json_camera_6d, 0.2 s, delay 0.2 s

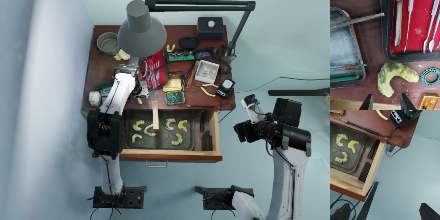R 301 54 745, -13 -8 99, 94 -32 10, 85. L -125 -68 949, 1 25 97, 99 -15 3, 35. Camera 916, -1 -33 -94
{"right": {"position": [0.301, 0.054, 0.745], "rotation": [-0.308, -0.944, -0.118, 0.943, -0.320, 0.096], "gripper": 0.085}, "left": {"position": [-0.125, -0.068, 0.949], "rotation": [-0.149, -0.956, 0.252, 0.989, -0.146, 0.029], "gripper": 0.035}}

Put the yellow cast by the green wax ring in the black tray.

{"right": {"position": [0.301, 0.054, 0.745], "rotation": [-0.308, -0.944, -0.118, 0.943, -0.320, 0.096], "gripper": 0.085}, "left": {"position": [-0.125, -0.077, 0.938], "rotation": [-0.123, -0.965, 0.231, 0.992, -0.125, 0.004], "gripper": 0.035}}
